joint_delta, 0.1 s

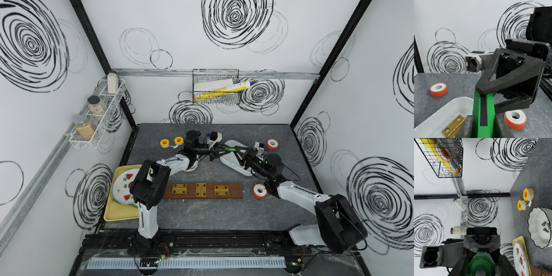R joints 22 79 34 45 -22 90, 359 -83 236, 70 71 -2, -2 0 -100, 32. L joints -26 111 68 41 65 1, 362 -40 236, 1 -100 -1, -100 -1 3, 21. Camera -122 74 900, 64 -2 -77, 0 -100 2

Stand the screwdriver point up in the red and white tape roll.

R500497503495500500468 L500500500499500500479
